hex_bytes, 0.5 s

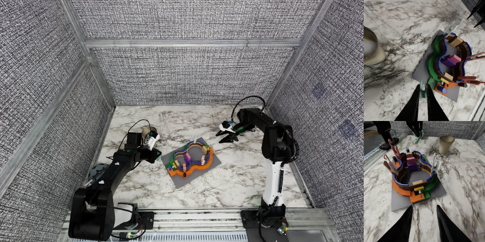R 214 774 515, -83 53 -17, -20 -1 98, 43. L -126 767 418, 53 72 45, 81 -28 -51, 13. Camera 880, 0 77 64, 100 0 0

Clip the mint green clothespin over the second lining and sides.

80080080080080080085B962988869651AE4AD4FFF
